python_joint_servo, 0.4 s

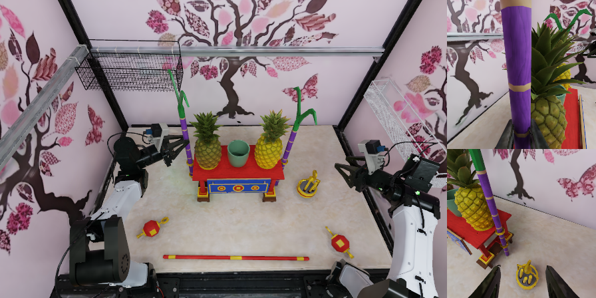R joints -32 60 59 -38 -57 -34, 296 -321 301, 80 49 -34, 53 -85 0, 50. L joints 6 84 52 40 66 -4, 386 187 313, 49 -87 6, -87 -49 -5, 17. Camera -118 65 880, 63 -1 -77, -1 -100 0
right.servo_j([-0.564, 1.043, 1.021, -0.659, -1.002, -0.587])
right.gripper.move(0.050)
left.servo_j([0.101, 1.466, 0.901, 0.706, 1.144, -0.074])
left.gripper.move(0.017)

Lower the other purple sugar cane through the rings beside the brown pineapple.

left.servo_j([0.104, 1.541, 0.827, 0.686, 1.163, 0.018])
left.gripper.move(0.000)
